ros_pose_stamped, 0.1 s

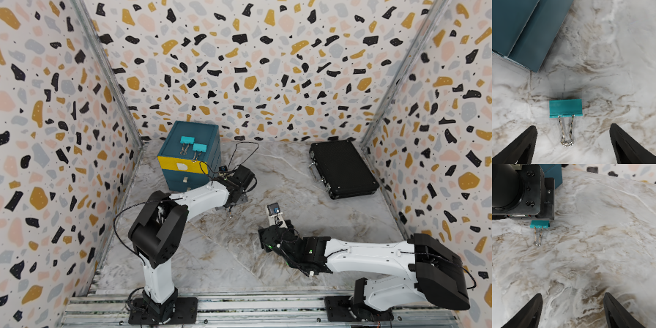R 227 -28 126, 78 27 -57, 33 -94 1, 61. L 369 116 77, 51 10 -85, 28 -96 6, 74. Camera -147 76 874, 66 -3 -75, -1 -100 3
right_pose: {position: {x: 0.2269, y: -0.0277, z: 0.1260}, orientation: {x: -0.872, y: -0.151, z: -0.460, w: 0.076}}
right_gripper: {position: 0.0607}
left_pose: {position: {x: 0.3691, y: 0.1158, z: 0.0770}, orientation: {x: -0.952, y: -0.144, z: -0.271, w: 0.011}}
left_gripper: {position: 0.0737}

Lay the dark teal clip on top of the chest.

right_pose: {position: {x: 0.2270, y: -0.0275, z: 0.1261}, orientation: {x: -0.872, y: -0.151, z: -0.460, w: 0.076}}
right_gripper: {position: 0.0606}
left_pose: {position: {x: 0.3683, y: 0.1238, z: 0.0713}, orientation: {x: -0.952, y: -0.140, z: -0.268, w: 0.041}}
left_gripper: {position: 0.0736}
